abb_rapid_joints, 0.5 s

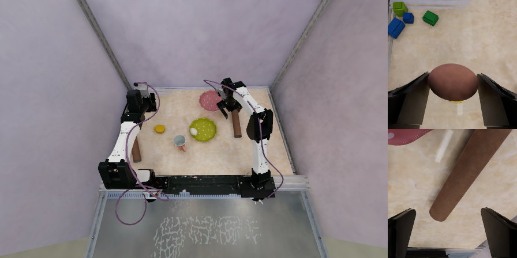R joints 19 126 119 -73 9 -10, 419 -196 126, 18 -9 -98, 47 -87 16, 86. L joints 0 73 65 -19 0 0, 397 306 270, 89 -1 -45, -1 -100 0, 58. Camera -167 25 965, 49 3 -87, 1 -100 -3
T_ROB_R: MoveAbsJ [18.7,126.2,119.0,-73.3,8.7,-10.4], vmax, fine, tool0;
T_ROB_R: g_MoveTo 85.7;
T_ROB_L: MoveAbsJ [-0.4,72.8,65.0,-18.5,-0.1,0.4], vmax, fine, tool0;
T_ROB_L: g_MoveTo 57.9;

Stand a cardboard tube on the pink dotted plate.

T_ROB_R: MoveAbsJ [7.9,132.0,122.3,-80.2,-0.1,8.6], vmax, fine, tool0;
T_ROB_R: g_MoveTo 86.4;
T_ROB_L: g_MoveTo 51.1;
